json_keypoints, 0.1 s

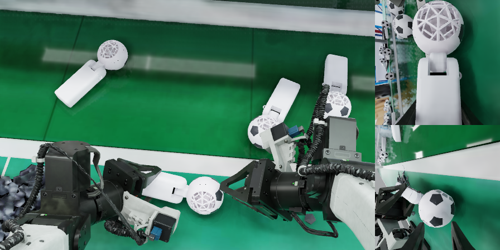R 249 -54 67, 19 77 -61, -2 -62 -78, 34. L 258 85 47, 58 -57 -58, -60 18 -78, 44. Camera -20 -5 709, 52 5 -85, 10 -100 0
{"right": {"points": [226.4, -146.2, 140.7, 249.7, -37.6, 87.9, 248.6, -71.1, 45.9]}, "left": {"points": [188.5, 152.8, 116.5, 239.2, 90.5, 21.8, 277.6, 79.0, 71.5]}}

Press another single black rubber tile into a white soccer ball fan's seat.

{"right": {"points": [225.1, -159.0, 162.4, 243.3, -56.4, 97.0, 242.2, -94.8, 58.9]}, "left": {"points": [188.7, 152.8, 116.5, 252.6, 86.3, 39.0, 264.6, 82.7, 54.6]}}
